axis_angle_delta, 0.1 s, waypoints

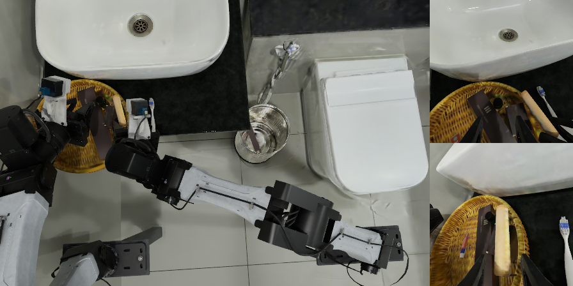R 318 245 80, 73 48 -49, 21 -83 -51, 41. L 352 322 139, 76 -25 -59, -31 -95 1, 38. Camera 127 37 837, 18 -1 -98, -5 -100 0

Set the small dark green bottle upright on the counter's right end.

right position: 0.0 0.0 0.1; rotation: 0.04 -0.36 -0.93 0.9; gripper: 3.1
left position: 1.9 -0.2 -5.8; rotation: 0.54 -0.81 0.20 0.7; gripper: 3.8
